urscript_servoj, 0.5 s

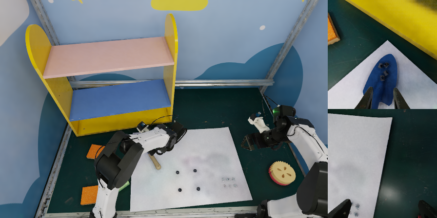R joints -13 83 63 -57 -18 -25, 293 -323 118, 27 25 -93, 26 -95 -18, 91. L joints -42 114 75 -50 -44 -89, 349 151 53, 47 50 -73, 74 -67 2, 31. Camera -123 97 875, 64 -3 -77, -3 -100 2
servoj([-0.2207, 1.4540, 1.0914, -0.9939, -0.3133, -0.4380]) # right
rq_move(2) # right
servoj([-0.7385, 1.9882, 1.3165, -0.8660, -0.7600, -1.5490]) # left
rq_move(169) # left

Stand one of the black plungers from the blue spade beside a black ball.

rq_move(0) # right
servoj([-0.7260, 1.9863, 1.3163, -0.8763, -0.7960, -1.5289]) # left
